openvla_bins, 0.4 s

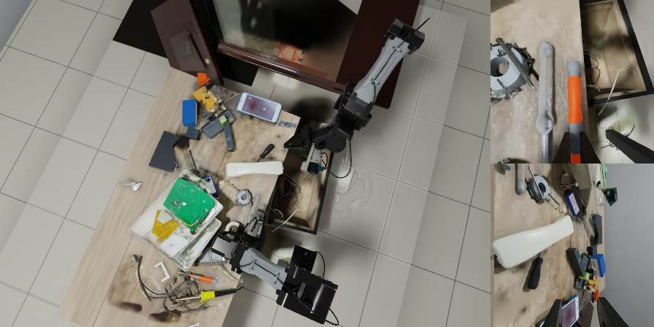R 146 -53 1020, -83 24 50, -55 -37 -75, 32. L 37 219 1115, 27 -38 88, 92 39 -11, 11. Camera 1153, -1 -23 -97

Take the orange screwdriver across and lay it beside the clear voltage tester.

128 128 127 128 128 127 94 128 128 128 128 128 128 11
